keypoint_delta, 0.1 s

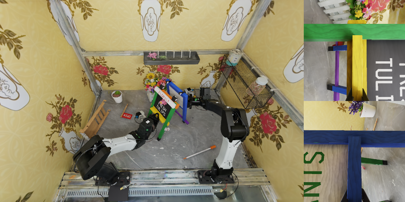R 182 688 580, -98 16 14, 17 98 12, 14. L 23 696 471, 41 24 88, 24 -96 15, 10. Camera 889, -1 76 65, 100 1 0

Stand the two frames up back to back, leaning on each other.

R499497499503516502498488499 L500501500496513499501494501
